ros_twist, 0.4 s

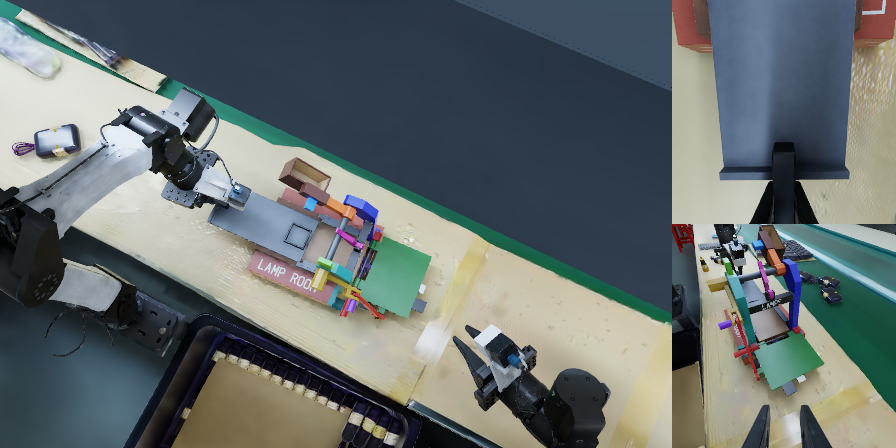R 209 -170 204, 37 84 -41, 91 -41 0, 23. L 253 330 77, 1 -23 -97, -100 -5 0, 14. Camera 64 -26 1053, 24 12 -96, 45 -89 0

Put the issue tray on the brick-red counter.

right_twist: {linear: {x: 0.000, y: 0.000, z: 0.000}, angular: {x: 0.00, y: 0.00, z: 0.00}}
right_gripper: {position: 0.023}
left_twist: {linear: {x: 0.002, y: -0.035, z: -0.005}, angular: {x: -0.03, y: 0.00, z: 0.00}}
left_gripper: {position: 0.000}
